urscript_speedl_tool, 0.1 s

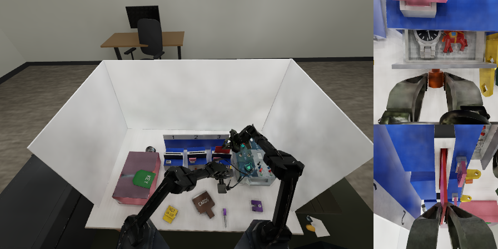R 208 825 587, -58 81 5, -8 0 -100, 3. L 184 974 466, 10 96 26, 99 -9 -6, 22. Camera 1010, -2 72 69, 100 3 0

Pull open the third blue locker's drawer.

speedl(in_tool([0.000, 0.000, 0.000, 0.00, 0.00, 0.00]), a=5) # right
rq_move(255) # right
speedl(in_tool([-0.123, -0.009, -0.028, 0.00, 0.00, 0.00]), a=5) # left
rq_move(236) # left
